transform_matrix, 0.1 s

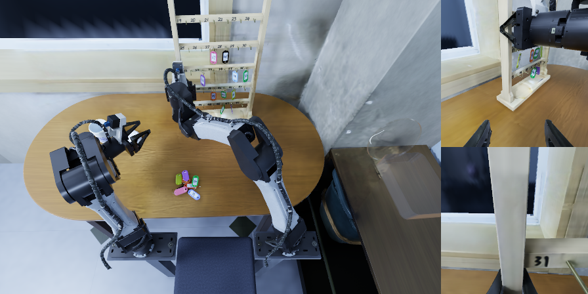R 520 124 244, 100 9 -2, 9 -100 0, 14. L 350 253 165, 72 -70 0, -70 -72 3, 55. Camera -172 5 835, 55 -3 -83, -1 -100 2
right matrix: 0.016 0.088 0.996 0.520 -0.003 -0.996 0.088 0.124 1.000 -0.005 -0.016 0.244; gripper: 0.014
left matrix: 0.021 -0.697 0.716 0.350 0.015 -0.716 -0.698 0.253 1.000 0.026 -0.004 0.165; gripper: 0.055

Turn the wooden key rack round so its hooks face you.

right matrix: 0.016 0.044 0.999 0.523 -0.003 -0.999 0.044 0.113 1.000 -0.004 -0.015 0.243; gripper: 0.000
left matrix: 0.022 -0.697 0.716 0.350 0.016 -0.716 -0.698 0.253 1.000 0.026 -0.004 0.165; gripper: 0.056
